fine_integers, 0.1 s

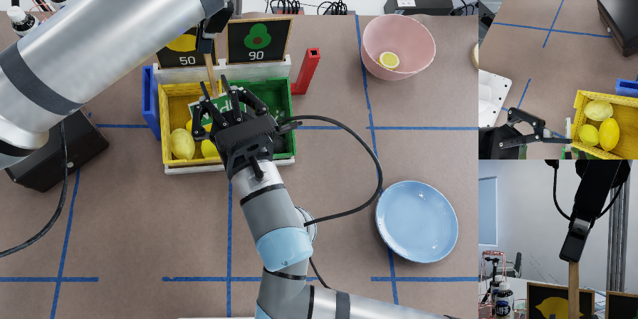R 534 23 306, 93 36 -6, 36 -93 -1, 36. L 572 37 376, -44 20 -88, 87 34 -36, 10. Camera 229 -12 786, 33 -2 -95, -1 -100 2
53402,2259,30572,-20859,-3752,-19599,3630,57167,3695,37557,-15606,-21366,1428,986

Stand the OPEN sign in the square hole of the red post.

54444,2636,30642,-20913,-3681,-19634,0,57134,3705,37572,-15610,-21367,1426,10
